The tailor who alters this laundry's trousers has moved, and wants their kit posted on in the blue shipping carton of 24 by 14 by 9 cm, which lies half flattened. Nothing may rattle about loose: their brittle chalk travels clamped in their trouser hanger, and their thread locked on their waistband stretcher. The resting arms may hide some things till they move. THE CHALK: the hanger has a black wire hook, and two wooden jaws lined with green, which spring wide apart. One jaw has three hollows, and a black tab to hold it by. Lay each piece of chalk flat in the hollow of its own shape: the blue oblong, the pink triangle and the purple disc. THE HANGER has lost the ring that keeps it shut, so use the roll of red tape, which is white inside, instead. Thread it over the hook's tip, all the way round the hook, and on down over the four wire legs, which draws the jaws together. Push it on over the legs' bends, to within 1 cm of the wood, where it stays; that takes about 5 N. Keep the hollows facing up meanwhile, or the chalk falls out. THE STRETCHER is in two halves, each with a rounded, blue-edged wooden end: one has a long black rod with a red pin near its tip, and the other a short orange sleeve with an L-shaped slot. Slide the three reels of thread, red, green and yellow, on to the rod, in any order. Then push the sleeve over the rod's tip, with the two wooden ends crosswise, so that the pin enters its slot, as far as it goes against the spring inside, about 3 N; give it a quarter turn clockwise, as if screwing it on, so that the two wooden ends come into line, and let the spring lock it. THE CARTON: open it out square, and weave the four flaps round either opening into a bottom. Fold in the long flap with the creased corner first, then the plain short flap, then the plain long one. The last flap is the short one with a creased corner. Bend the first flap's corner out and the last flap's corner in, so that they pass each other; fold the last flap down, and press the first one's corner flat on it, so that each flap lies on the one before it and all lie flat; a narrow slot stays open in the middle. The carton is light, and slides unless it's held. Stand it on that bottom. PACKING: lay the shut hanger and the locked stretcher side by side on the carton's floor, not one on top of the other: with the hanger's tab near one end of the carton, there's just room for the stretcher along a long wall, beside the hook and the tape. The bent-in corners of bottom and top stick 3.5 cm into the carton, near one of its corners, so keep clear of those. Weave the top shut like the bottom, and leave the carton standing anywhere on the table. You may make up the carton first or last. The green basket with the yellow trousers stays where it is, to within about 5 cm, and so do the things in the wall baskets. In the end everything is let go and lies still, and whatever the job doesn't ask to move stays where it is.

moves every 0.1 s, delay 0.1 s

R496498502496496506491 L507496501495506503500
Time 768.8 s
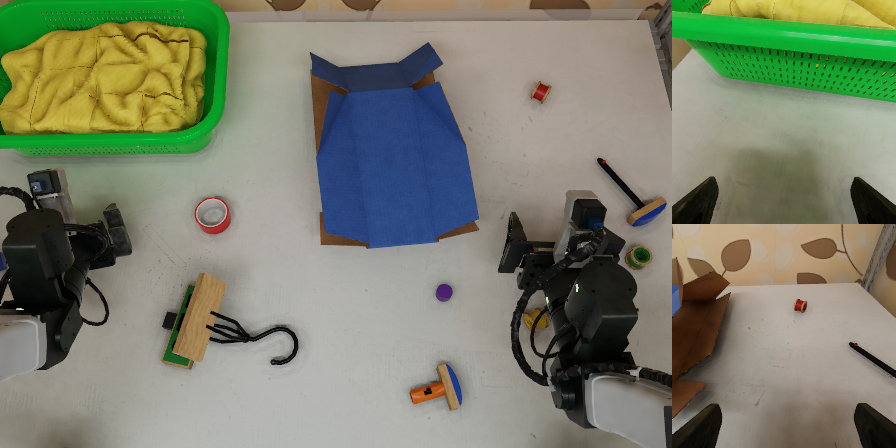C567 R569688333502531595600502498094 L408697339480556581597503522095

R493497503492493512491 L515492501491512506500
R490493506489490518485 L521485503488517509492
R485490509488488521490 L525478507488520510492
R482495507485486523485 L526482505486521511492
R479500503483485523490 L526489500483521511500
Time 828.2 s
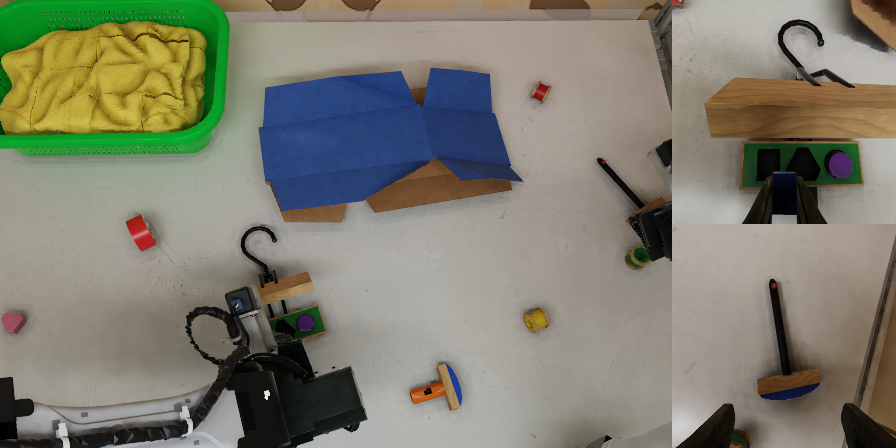C567 R611697339494583556592483535076 L476698295487575565595490530017

R499498501
R499498501
R499499501
hold
hold
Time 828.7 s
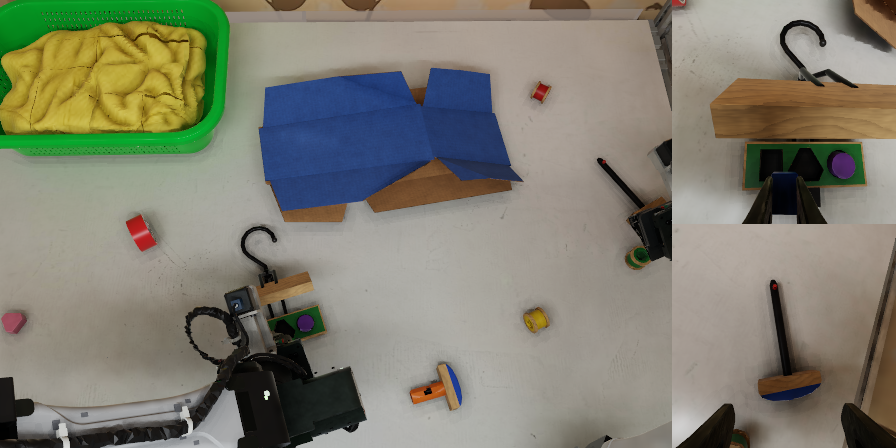C567 R610697339494583556592483536076 L476698295487575565595491530017

R500507505 L498502503
R500515508 L496504505
R501519510 L496505506
R502515510 L499503506
R502511509 L503502505
R502508509503500498500 L504502504500500497490
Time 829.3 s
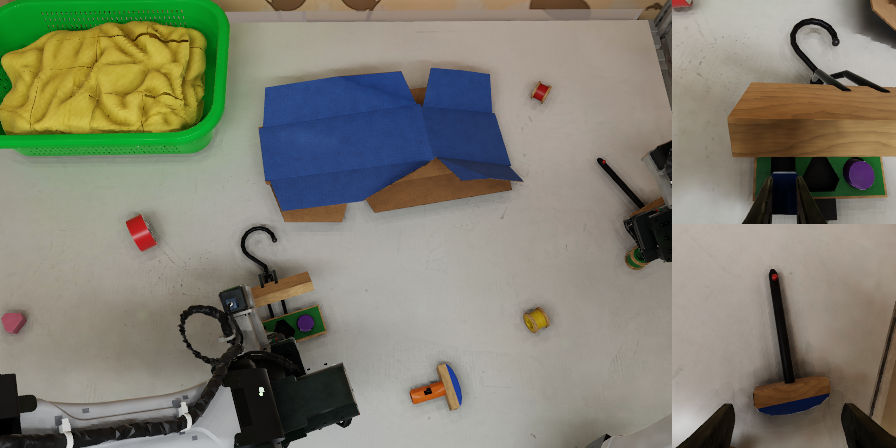C567 R611702341493583555592484536076 L473700296485575565595493530017

R501510508 L503502504
R500511506 L502502504
R498509504 L501504504501500499490
R497506503 L500504504501500500490
R496505501 L499504505502500501490
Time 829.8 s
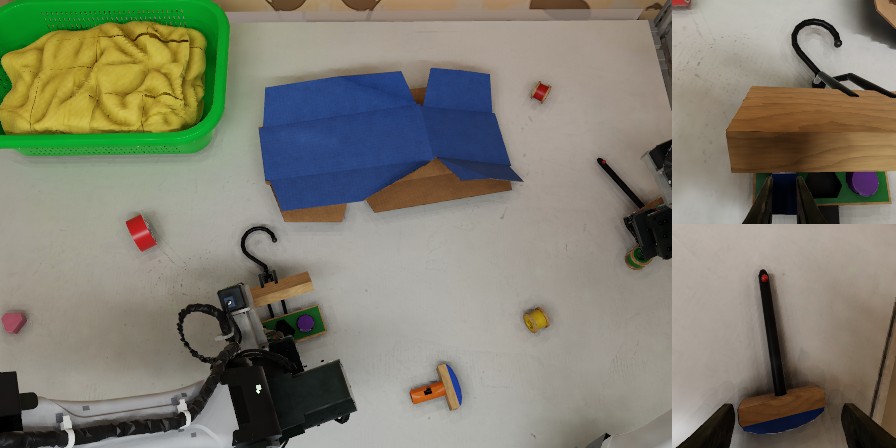C567 R612704342494582556592483536076 L472701297485575565595492530017

R496505501 L498504506503500503490
R496505500 L499503506503500502490
R496506500 L500502504
R496506500 L501502503
R496506500 L501502502
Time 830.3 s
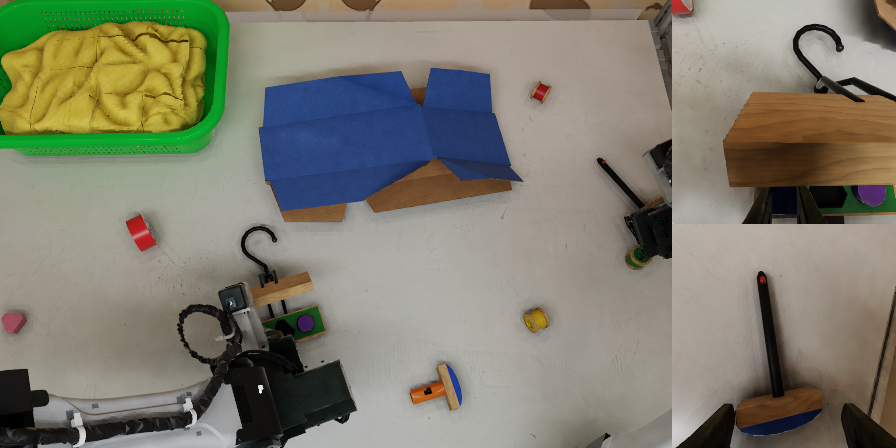C567 R613704343494582557592482536076 L472702298484573567595493530017

R495506500 L501502502
R495506500 L501502502
R495506499 L501502502
R496506498 L501502502
R496506498 L500501502
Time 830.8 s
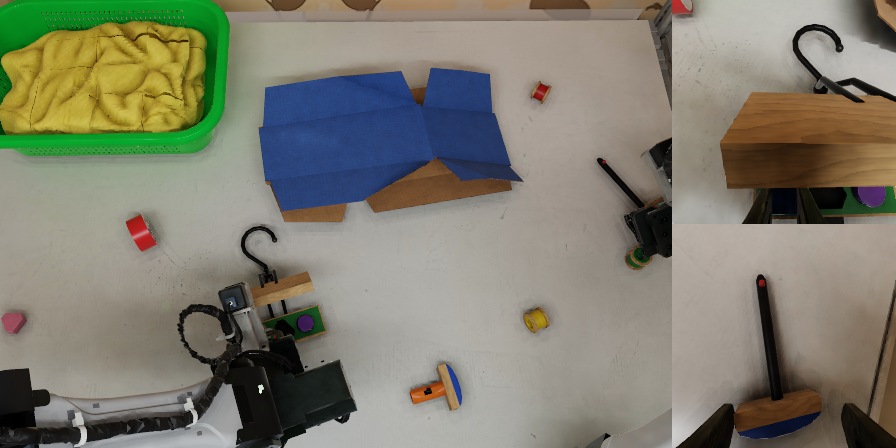C567 R612704343494582557592482536076 L472702298484572567595493530017

R497505498
R497504499
R497504499
R497504499
R497504498
R498504498
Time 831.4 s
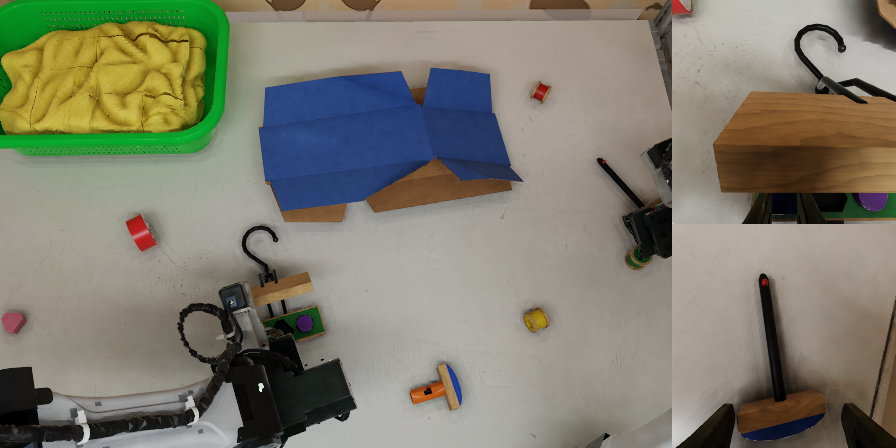C567 R612704343494582557592482536076 L472702299484572567595494530017

R498503498
R499502499
R499502499
R499502499
R499503499
R499502499
hold
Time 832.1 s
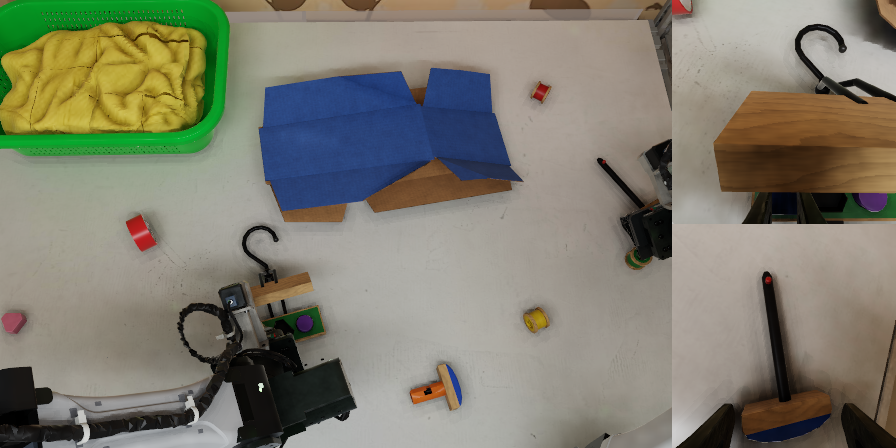C567 R611705343494582557592482536076 L472702299483572567595494530017

hold
hold
R501501500499500500460 L501500500500500500514
R501501500499500500460 L501500500500500500509
R501501500499500500460 L501500500500500500507
R501501500499500500460
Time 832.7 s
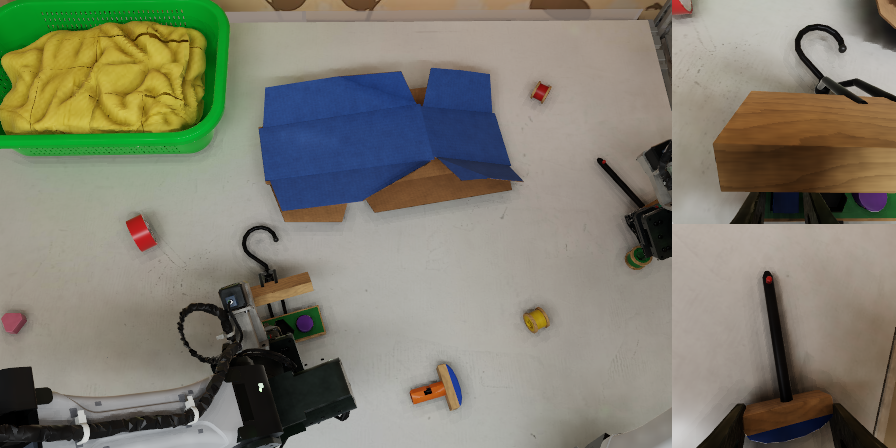C567 R611705343493582557592483536059 L472702299484572567595494530026

R501501500499500500460
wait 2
R487489499 L503486491
R474478498 L505473481
R464474489499506500490 L494470481500499500500
R463471478501511500490 L481472486500497499500
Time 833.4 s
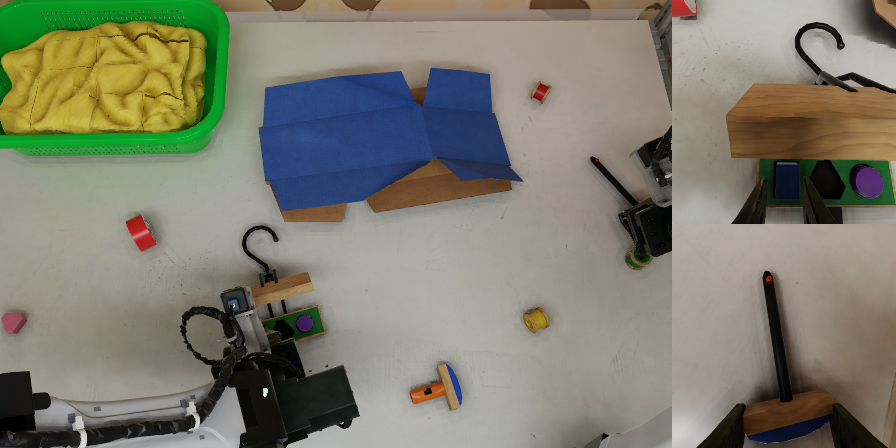C567 R607704343493583555592484537059 L473700296484573567596495529026

R469472469502517500490 L466479491500495500500
R476476471502520499490 L455489495499494502509
R477480474502522499490 L449497497498495503509
R477483475502523500490 L447500499498495503505
R488487481502518500490 L464500499498497502500
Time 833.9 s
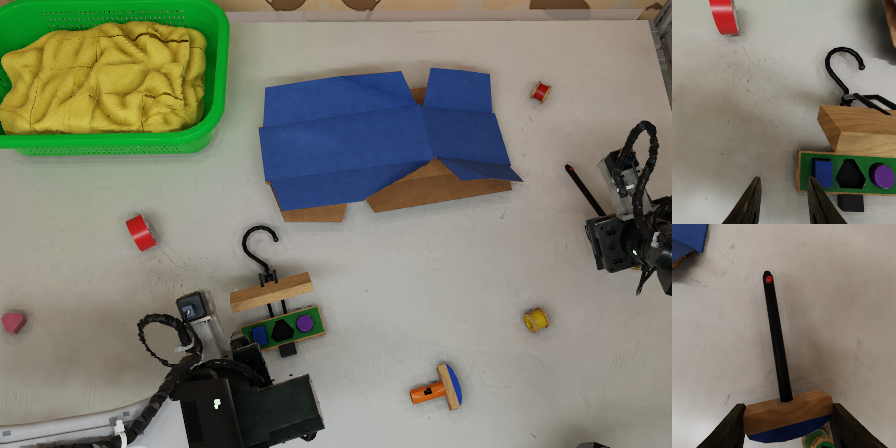C567 R591697333501583555596483523059 L460693293481573566594493534034

R490488483502519500490 L467500499498499502506
R487488483502520499490 L465501499497499502506
R478488478502521499490 L455502499497498502500
R486488483503517499490 L470501498497500501500
R491490484503520499490 L471503497496501502505
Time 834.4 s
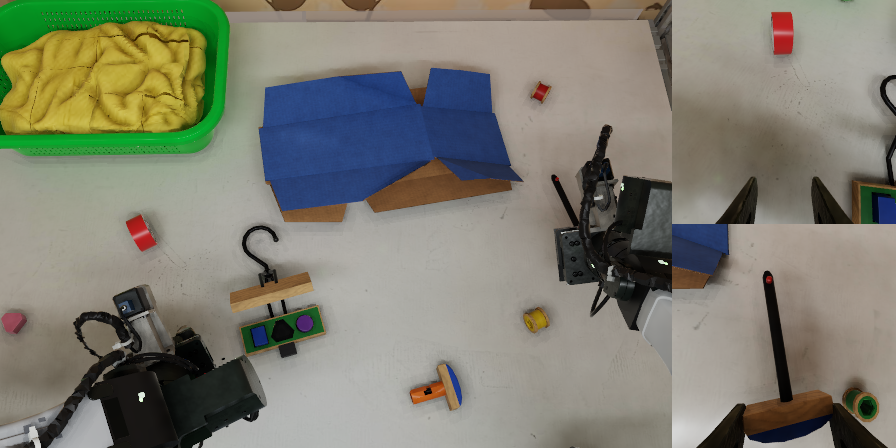C567 R581694327510584554598484507059 L444692295477572565591493540039

R490492484503522499490 L467505497495501502505
R481493481502523499490 L458506497495499501500
R489492485503519499490 L472505496495501500500
R493492486504521499490 L474505496494503501500
R492491487504523499490 L471506497494503502500
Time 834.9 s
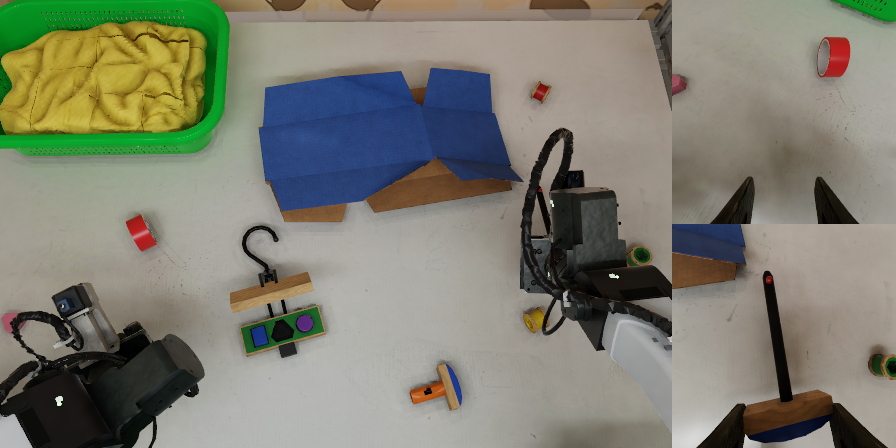C567 R571693322519584550598483491059 L430691295473572564589494545044

R484489488505523498490 L461508498494502502500
R491488493505519498490 L477505498496504500500
R493488496505521498490 L481505500495507500500
R491490496505523498490 L480505502495508500500
R484491496505523498490 L468505503496505499500
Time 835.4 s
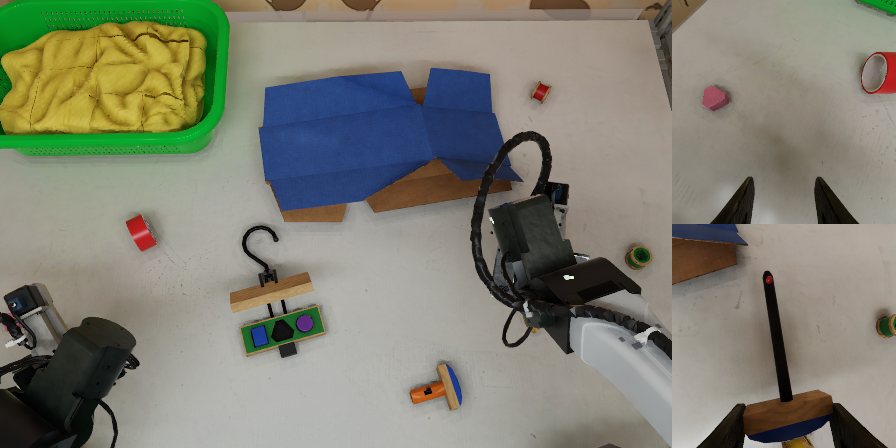C567 R563693317529585545595482473059 L414692294467574559586499551044

R490491497505519498490 L483503504498508499500
R493491497505521498490 L487502508499511499500
R491492497505522497490 L486501511499512498500
R484493498505522497490 L472499512501508498500
R491493498505518497490 L485496515504510498500
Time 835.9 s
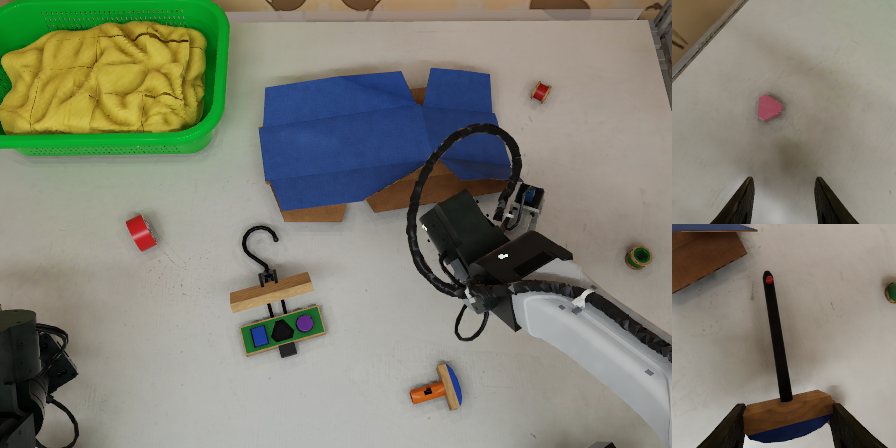C567 R553694316537585538588482455059 L398694291461577550581503558044

R490494498505521496490 L489502523505514498500
R484495499504524496490 L487506530505514499500
R485496501504521495490 L485505527506510499500
R484498502504522496490 L494496527509510500500
R489498501503522495490 L502487526512511502500
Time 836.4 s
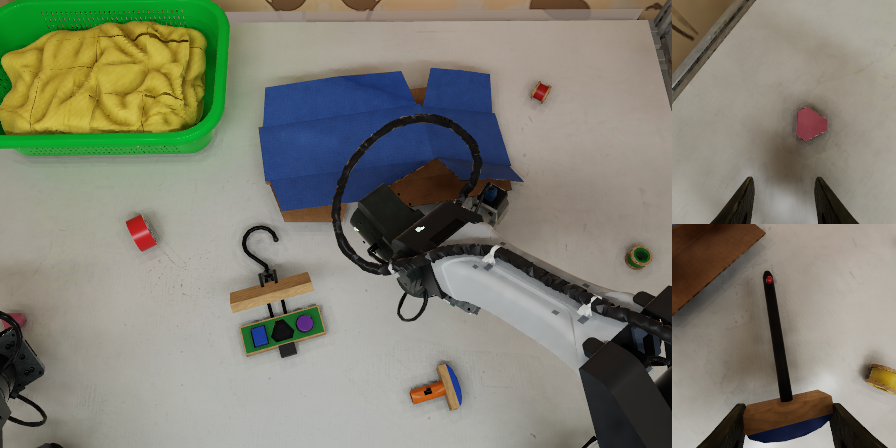C567 R542696318544585531576483437059 L389701291464583544582505557044

R487498503503521495490 L503485523512508502500
R493504499502516495490 L504488518510506501500
R502506495501511495490 L504490516509505500500
R507506493500508496490 L504491515508505500500
R507505495500505496490 L504491514508505499500
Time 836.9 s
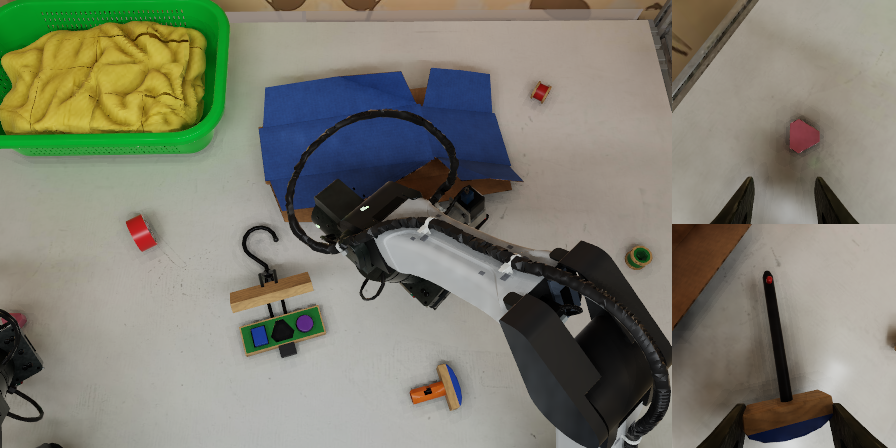C567 R535701320551583523561484423059 L388699294465580548584505554044

R505503497500504497490 L504491514508505499500
R504502497500502497490 L504491514508505499500
R504502498 L504491514508504500500
R504502499 L503491514508504500500
R504504498 L503491513508504500500
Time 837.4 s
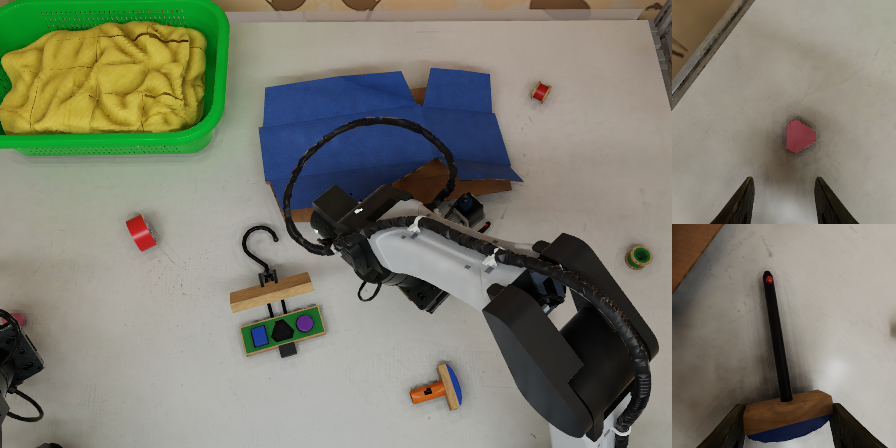C567 R535704320552583522559484421059 L389699294466581548585505553044

R505504497 L503491513508503500500
R506502496499501497490 L503491513508504500500
R507500495499501497490 L503492513508503500500
R508499495499500497490 L503491513508503500500
R508498495499500497490 L503491513508503500500
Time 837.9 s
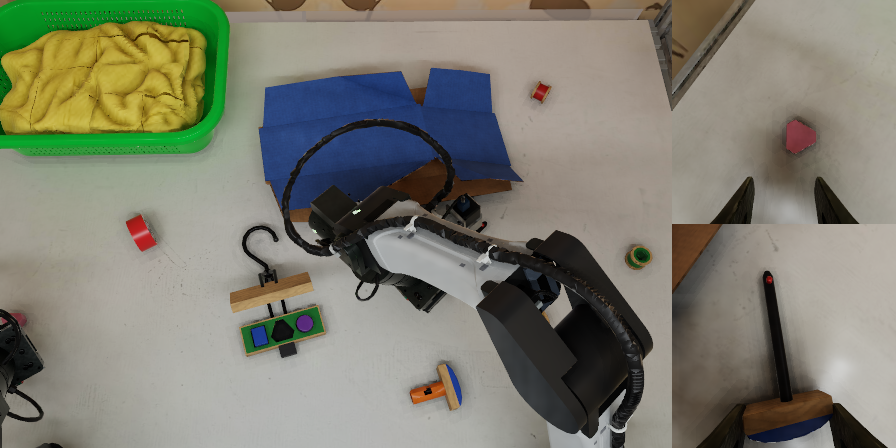C567 R534705321551583522559485421059 L389699294466580548585504553044

R508498495499500497490 L503491513508503499500
R508498495499500497490 L503491513508504499500
R508498495499500497490 L503491513508504499500
R508498495499500496490 L503491513508504500500
R508498495499500497490 L503491513507503500500
R507498495499500497490 L503491513507503500500
R507498495499500497490 L503491513508503500500
R507498495499500497490 L503490513508503500500
R507498495499500497490 L503491513508503500500
R507498495499500497490 L503491513507503500500
R507498496 L503491513508503500500
R506498496 L502491513508503500500
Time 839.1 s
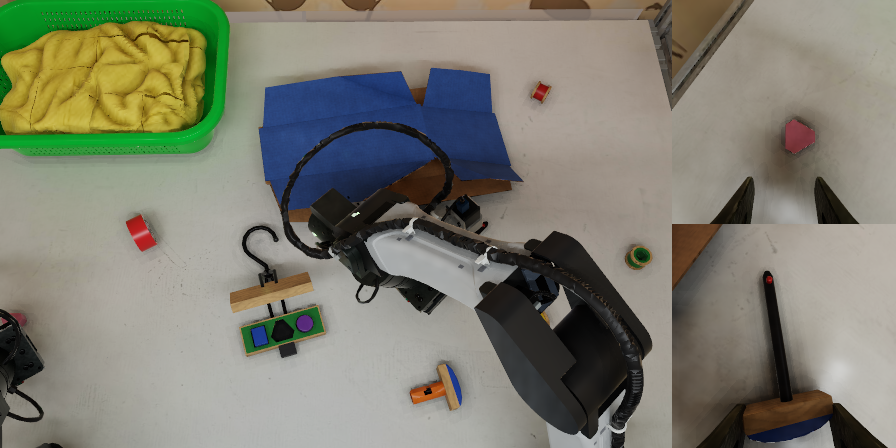C567 R535705320553582523559484421059 L389699294466580549585504552044

R504498497 L502491513508503500500
R504498497 L502491512507503500500
R503498497 L503491513508503500500
R504498497 L503491513508503500500
R503498497 L502491513508503499500
R503498497 L502491512507503500500
R503498498 L503491513507503500500
R503498498 L502491513508503500500
R503498498 L502491513508503500500
R503498498 L502490513508503500500
R503498498 L503491513508503500500
R503498498 L503491513508503500500
R501498498 L503491513508503499500
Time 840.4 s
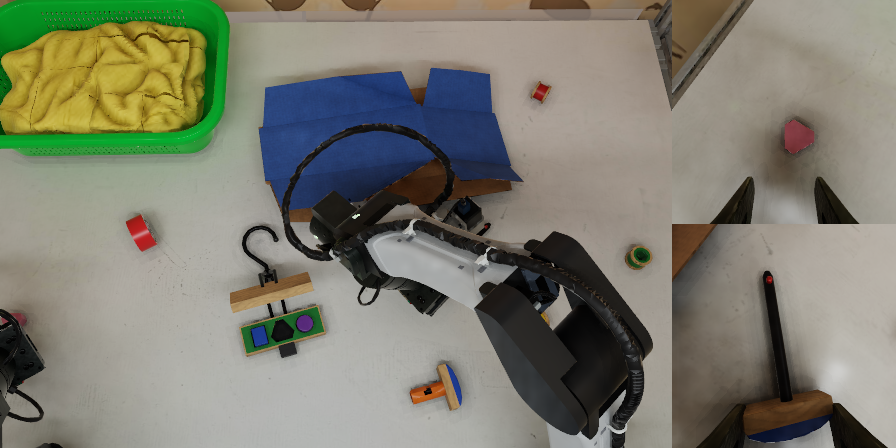C567 R535705320554581523559483421059 L389699294466580549585504552044

R500498499 L502492512507503499500
R500498499 L502491512507503500500
R501498499 L503491513508503500500
R500498500 L502490513508503500500
R500498500 L503491513508503500500
R500498500 L503491513508503500500
R500498500 L503491513508503500500
R500498500 L502492512507503499500
R500498500 L502492512507503499500
R499498500 L502492511507503500500
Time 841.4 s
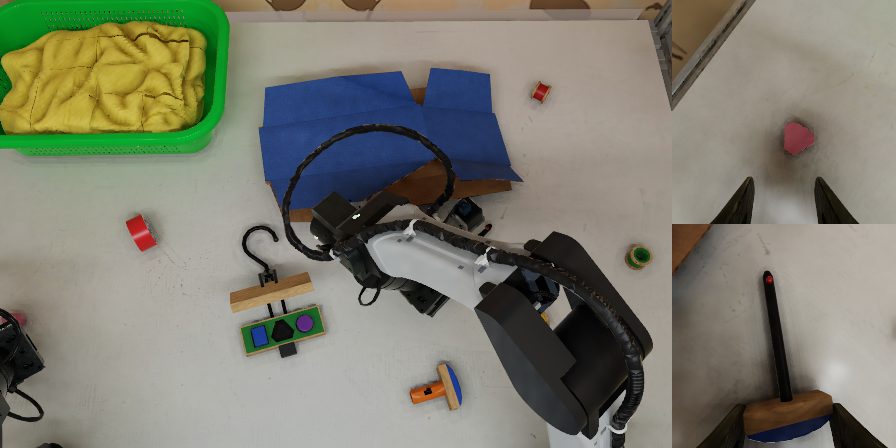C567 R536705319554581522559483421059 L389699294466580549585504552044

R500498500 L502492510506503500500
R500498500 L502493510506502500500
R499498500 L502494510506502500500
L502494509505502500500
L502494509505502499500
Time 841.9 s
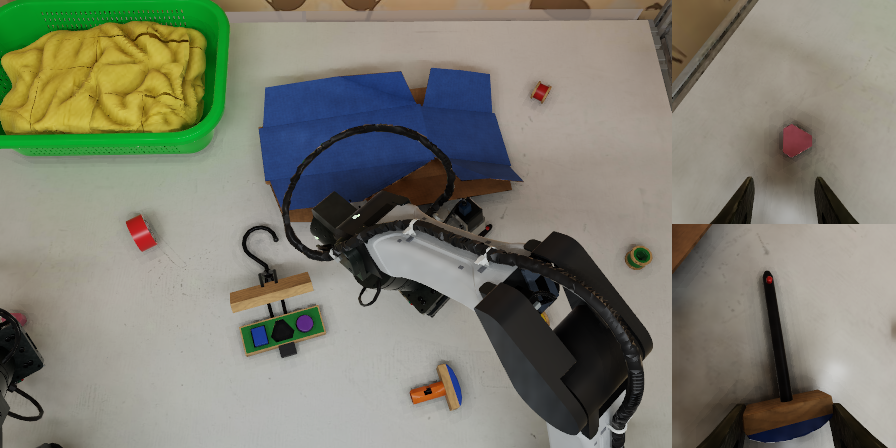C567 R536705319554581522559482421059 L389699295466579550585504552044

R499498501 L502494508505502499500
R499498501 L502493509505502499500
R498498501 L502493509506502500500
R498498501 L501500514505502500500
R499498502 L500505519506501500500
R499498502 L499505520506501500500
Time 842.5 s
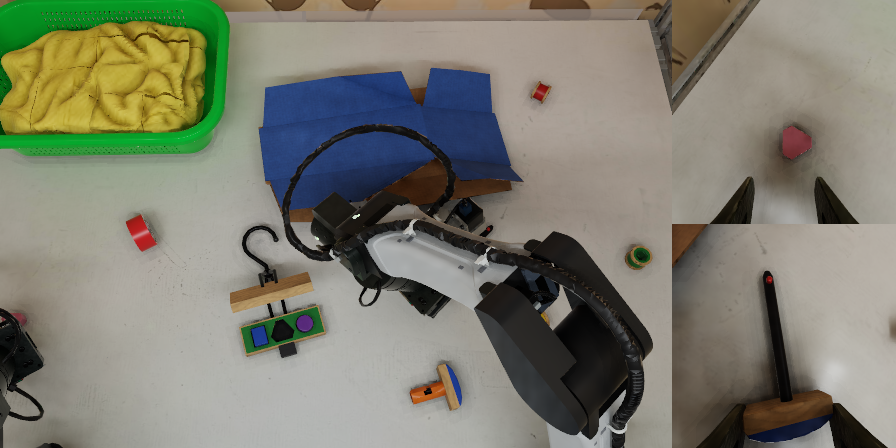C567 R536705319554581521558481421059 L389699296466579551586504552044

R498499502 L498505519506500500500
R498498502 L495499520508499501500
R498498502 L495498520508499501500
R498498502 L496497518508499501500
R498498502 L496498517507500501500
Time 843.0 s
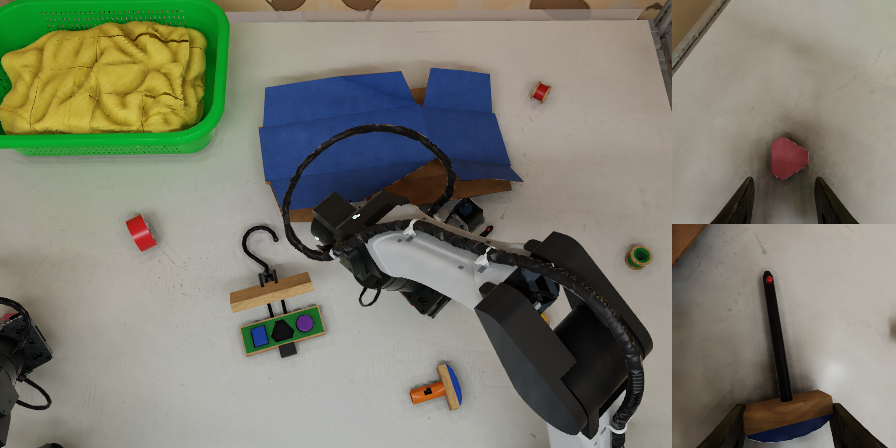C567 R536705319555581521558481421059 L388705299467581549586503551044

R498498502 L496498516507500501500
R498499502 L496499515506500501500
R498498502 L497497513507500501500
R498499502 L497495512506500501500
R498499502 L499495509506500500500
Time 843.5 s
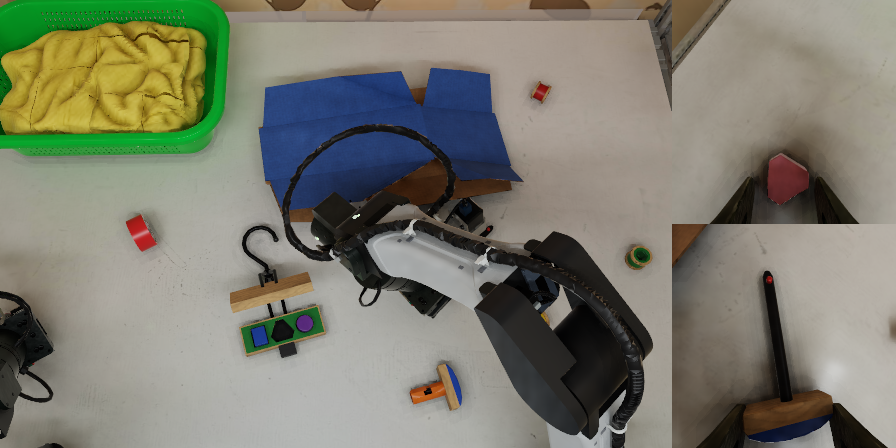C567 R536705319554581521558481421059 L387707301467579551586503552044

R498498502 L499495508505500500500
R498499502 L500495507505500500500
R499499502 L501496507504500500500
R499499502 L500496507504500499500
R498499502 L500496507504500499500
R498499502 L500495507504500499500
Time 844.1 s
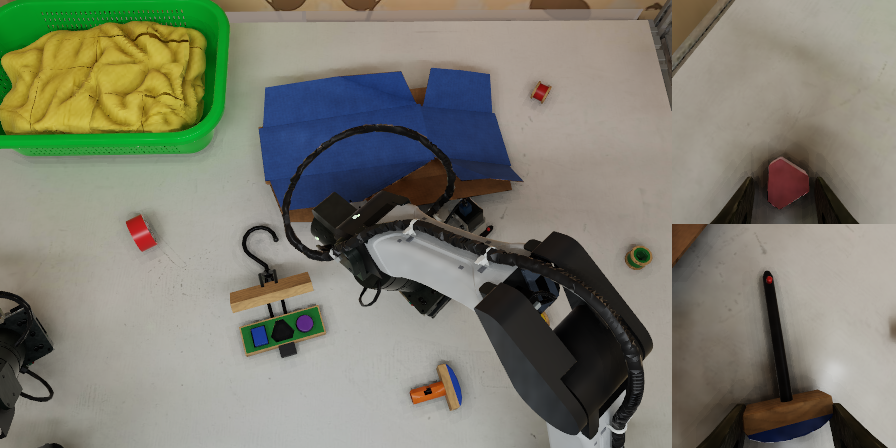C567 R536705319554581521558481421059 L387707302466579551585503552044

R498499502 L501495507504501499500
R498499502 L501496507504501499500
R498499502 L501495507504501499500
R498499502 L501495507504501499500
R499499502 L501495507504501499500
R499499502 L501495507504501499500
R499499502 L501495507504501499500
R499499502 L501496507504501500500
R499499502 L500496506504500500500
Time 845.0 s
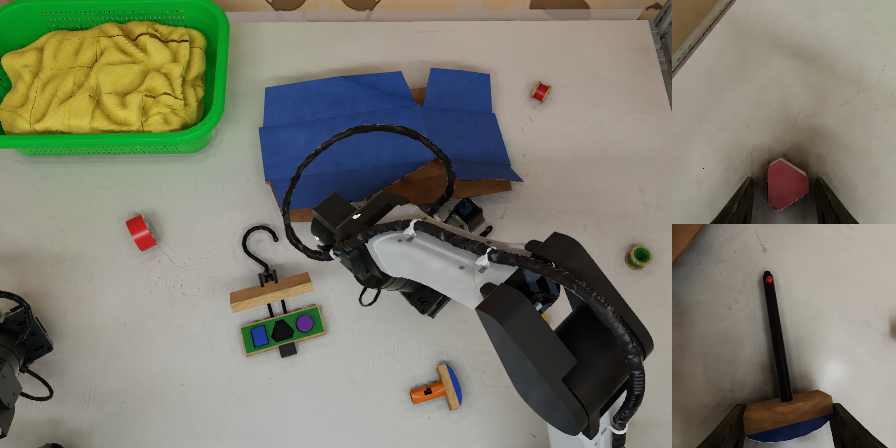C567 R536705319554581521559481421059 L387706302466579552586503552044

R499499502 L500497505
R499499502 L501498503
R499499502 L502499502
R499499502 L502500502
R499499502 L502500501
R499499502
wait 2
R499499502501500500514 L501500501501501499460
